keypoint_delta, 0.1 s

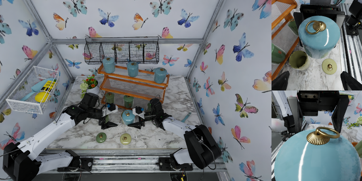R -38 690 337, -98 19 -7, -8 -6 99, 75. L -121 664 333, 79 60 11, 12 2 -99, 88. Camera 872, 0 78 63, 100 0 0

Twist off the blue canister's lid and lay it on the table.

R485497499514491498500493411 L497478521473498446526504455
